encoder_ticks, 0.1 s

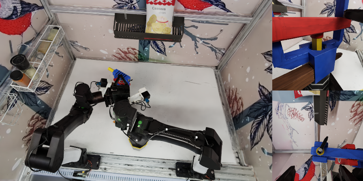R joints 74 101 86 19 63 87, 282 102 387, 98 17 1, 1 1 -100, 68. L joints -7 76 34 41 63 -4, 308 113 259, 34 -94 -4, -93 -34 10, 31. Camera -92 14 935, 53 3 -85, 8 -100 1
2892,3197,3027,2260,2767,3036,68,1971,2909,2431,2512,2768,1997,31

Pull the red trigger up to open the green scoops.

2891,3197,3027,2260,2765,3037,68,1970,2901,2441,2570,2769,1995,0
